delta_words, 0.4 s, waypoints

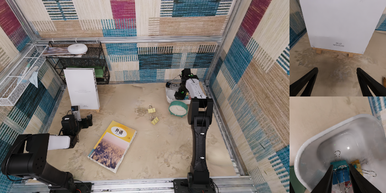R 219 830 683, -15 94 31, 43 -22 88, 36. L -403 803 499, -6 47 88, 99 -4 9, 89. Camera 884, -2 77 63, 100 2 0

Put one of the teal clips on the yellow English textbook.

R left 3 down 5 away 6 tipaway 1 open 1 L right 0
